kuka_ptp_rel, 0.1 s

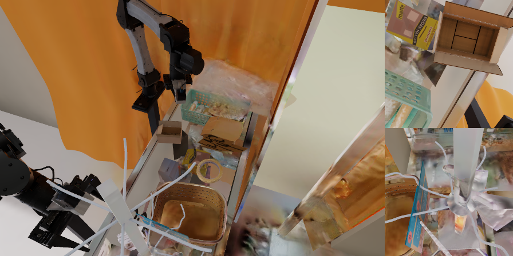R joints -17 52 65 -48 -16 -11, 278 -349 311, 83 3 -55, 3 -100 -1, 95. L joints -24 78 70 -76 10 34, 208 185 169, 2 -19 -98, -86 -50 8, 6. Camera 519 -435 820, -24 60 -77, 93 37 0

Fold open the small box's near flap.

L: PTP_REL {A1 -0.51, A2 0.33, A3 -0.20, A4 0.25, A5 0.04, A6 0.41}
L: GRIP(5.6)
